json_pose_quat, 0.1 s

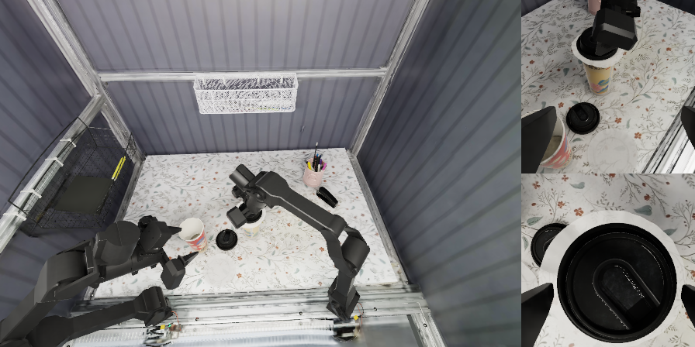R 274 -10 200, 28 22 -94, 63 -78 0, 86. L 111 156 325, 50 -62 -60, -77 -64 1, 84. Camera -129 -42 898, 63 -1 -78, -2 -100 -1
{"right": {"position": [0.274, -0.010, 0.200], "rotation": [0.057, -0.928, -0.326, -0.168], "gripper": 0.086}, "left": {"position": [0.111, 0.156, 0.325], "rotation": [0.195, 0.812, -0.377, 0.401], "gripper": 0.084}}

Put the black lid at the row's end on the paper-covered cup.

{"right": {"position": [0.245, -0.033, 0.251], "rotation": [0.058, -0.928, -0.326, -0.169]}, "left": {"position": [0.110, 0.156, 0.325]}}
